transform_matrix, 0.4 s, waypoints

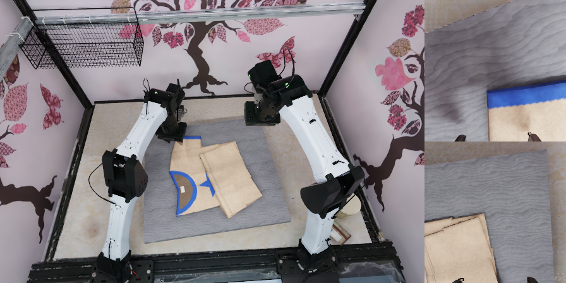R 386 -154 282, 36 12 -93, 1 -99 -13, 45. L 431 124 127, 5 -3 -100, -26 -97 2, 46. Camera -97 3 922, 54 -2 -84, -6 -100 -1
right matrix: 0.934 0.011 0.357 0.386 -0.035 -0.992 0.123 -0.154 0.355 -0.127 -0.926 0.282; gripper: 0.045
left matrix: 0.964 -0.259 0.055 0.431 -0.258 -0.966 -0.031 0.124 0.061 0.016 -0.998 0.127; gripper: 0.046

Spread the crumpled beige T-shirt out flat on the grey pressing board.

right matrix: 0.933 0.009 0.359 0.387 -0.037 -0.992 0.120 -0.154 0.357 -0.125 -0.926 0.282
left matrix: 0.969 -0.242 0.043 0.431 -0.241 -0.970 -0.024 0.127 0.048 0.013 -0.999 0.122; gripper: 0.045
